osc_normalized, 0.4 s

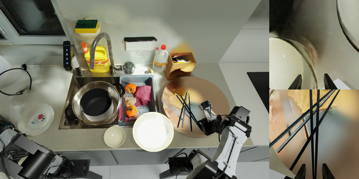R 189 -371 317, 51 20 -84, 37 -93 0, 28. L 92 569 246, -4 45 -89, 53 -75 -40, 38. Camera -89 -13 1059, 54 -2 -84, -2 -100 1

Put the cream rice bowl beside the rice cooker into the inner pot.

[-0.002, 0.002, -0.001, 0.004, 0.003, -0.002, 0.40, -0.001, -0.001, 0.003, -0.005, -0.004, -0.005, 1.00]
